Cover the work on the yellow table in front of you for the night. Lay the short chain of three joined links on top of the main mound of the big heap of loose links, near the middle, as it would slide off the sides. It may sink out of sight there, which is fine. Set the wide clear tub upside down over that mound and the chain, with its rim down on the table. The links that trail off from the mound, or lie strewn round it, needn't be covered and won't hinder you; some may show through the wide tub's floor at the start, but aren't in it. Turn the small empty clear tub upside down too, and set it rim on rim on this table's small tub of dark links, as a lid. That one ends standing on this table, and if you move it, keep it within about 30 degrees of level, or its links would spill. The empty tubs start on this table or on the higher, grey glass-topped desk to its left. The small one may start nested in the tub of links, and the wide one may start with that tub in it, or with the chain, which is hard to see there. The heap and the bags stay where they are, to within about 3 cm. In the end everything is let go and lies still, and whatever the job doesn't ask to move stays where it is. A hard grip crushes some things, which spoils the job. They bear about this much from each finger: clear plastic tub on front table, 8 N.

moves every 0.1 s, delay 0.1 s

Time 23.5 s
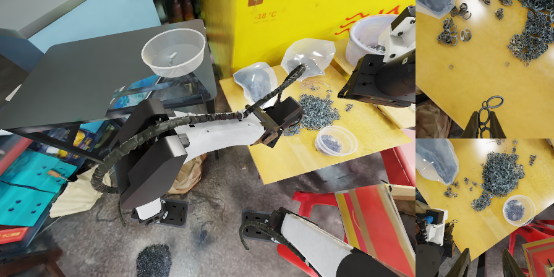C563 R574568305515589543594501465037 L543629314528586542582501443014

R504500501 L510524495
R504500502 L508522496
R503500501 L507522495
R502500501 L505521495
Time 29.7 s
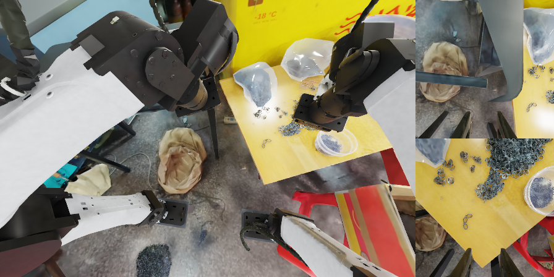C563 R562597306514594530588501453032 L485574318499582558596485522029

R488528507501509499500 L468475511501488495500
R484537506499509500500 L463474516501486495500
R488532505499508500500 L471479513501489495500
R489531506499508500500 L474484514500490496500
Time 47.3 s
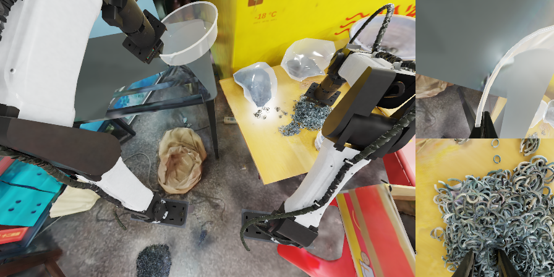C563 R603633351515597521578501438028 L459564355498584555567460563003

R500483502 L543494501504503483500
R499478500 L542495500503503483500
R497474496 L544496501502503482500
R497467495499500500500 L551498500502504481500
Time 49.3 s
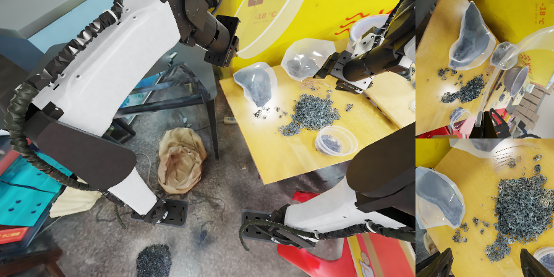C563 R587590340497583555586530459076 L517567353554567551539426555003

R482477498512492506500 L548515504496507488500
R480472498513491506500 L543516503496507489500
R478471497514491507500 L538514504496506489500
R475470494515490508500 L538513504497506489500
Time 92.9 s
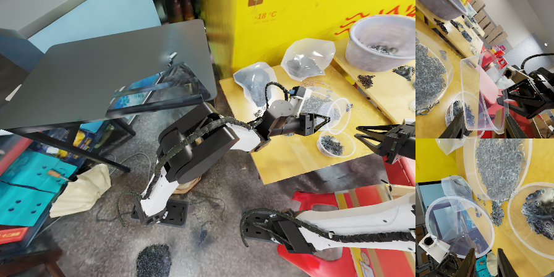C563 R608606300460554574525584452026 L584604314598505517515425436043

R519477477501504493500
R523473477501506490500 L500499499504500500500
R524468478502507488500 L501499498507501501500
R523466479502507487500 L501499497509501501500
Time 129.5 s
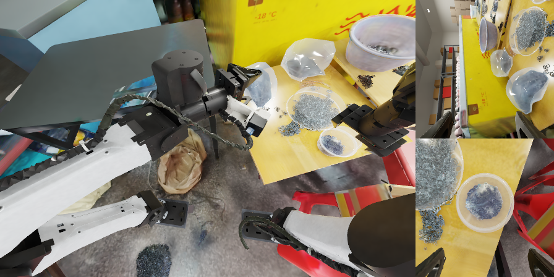C563 R599605297526595516552500414093 L522565317583522551482598488068

R500493500
R500498500
hold
hold
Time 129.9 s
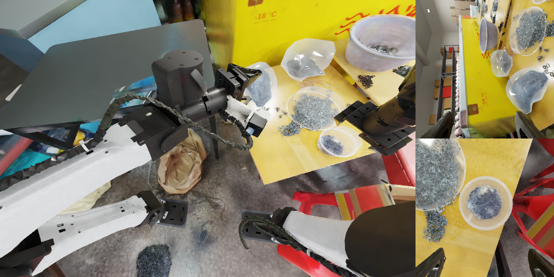C563 R599603297527595517552501414093 L522565317583522551482598488068

hold
hold
hold
hold
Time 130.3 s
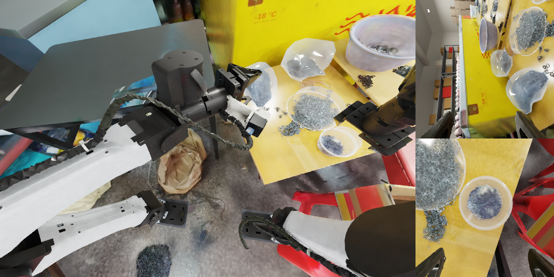C563 R599603297527595517552501415093 L522565317583522551482598488068

hold
hold
hold
hold
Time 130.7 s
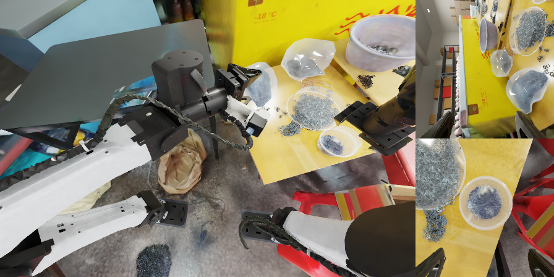C563 R599603297527595517552501415093 L522565317583522551482598488068

hold
hold
hold
hold
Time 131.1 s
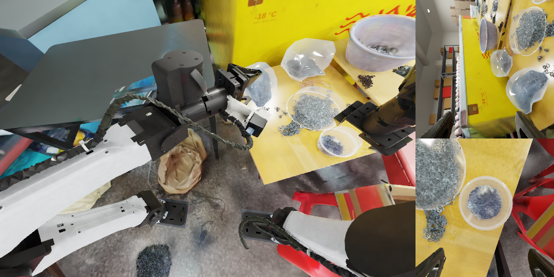C563 R599603297527595517552501415093 L522565317583522551482598488068

done
